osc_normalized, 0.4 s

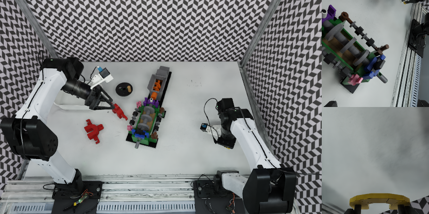R 186 -346 95, 5 -28 -96, 90 -40 16, 45. L 286 152 248, -12 -80 -59, -77 -29 56, 75. Camera -119 -39 880, 52 -1 -85, -1 -100 1

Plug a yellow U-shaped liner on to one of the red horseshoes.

[0.064, 0.221, 0.115, 0.176, -0.223, 0.089, 1.00, 0.004, -0.041, 0.015, -0.001, 0.211, 0.117, -0.44]
